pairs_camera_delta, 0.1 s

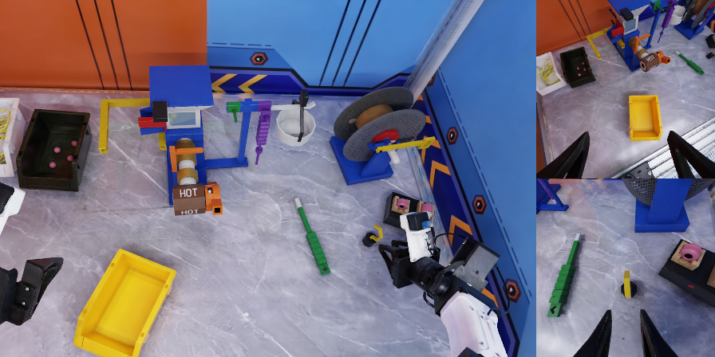R 260 148 857, -39 -31 87, 92 -18 34, 31. L -301 92 491, 13 -17 98, 93 36 -7, 86. Camera 847, 14 -50 -85

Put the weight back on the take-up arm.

R: position x=+2 y=-8 z=-2 rotation rx=+2.8 ry=+3.0 rz=-2.0 grip=+1 | L: position x=+0 y=+0 z=+0 grip=+1
